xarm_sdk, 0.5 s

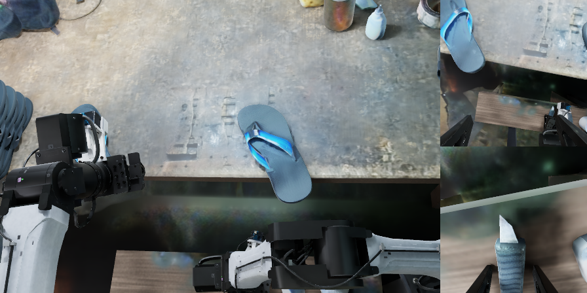R 98 96 13, -1 -1 -100, -48 -88 1, 46. L 320 254 380, 39 -6 -92, -15 -99 0, 91. Camera -9 -4 1031, 44 7 -90, -25 -95 -20
right.set_servo_cartesian([97.9, 95.6, 12.8, 179.2, 0.2, -28.9])
right.set_gripper_position(414)
left.set_servo_cartesian([319.8, 253.9, 380.3, 179.7, -23.1, -8.4])
left.set_gripper_position(818)

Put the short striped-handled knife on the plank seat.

right.set_servo_cartesian([91.3, 65.0, 122.4, 178.8, -0.1, -28.9])
right.set_gripper_position(417)
left.set_servo_cartesian([319.8, 253.9, 380.2, 179.7, -23.1, -8.4])
left.set_gripper_position(830)
